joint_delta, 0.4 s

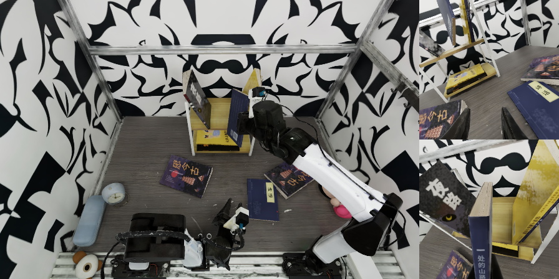R joints 39 89 94 -30 19 22, 400 -51 366, 87 29 -41, 21 -95 -22, 7. L joints -89 105 28 81 -69 24, 167 -26 157, 94 -33 2, -30 -89 -35, 34. Camera -120 67 891, 62 -1 -78, -1 -100 0

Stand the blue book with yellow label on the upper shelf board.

R513589493752631412493 L500500500500500500499
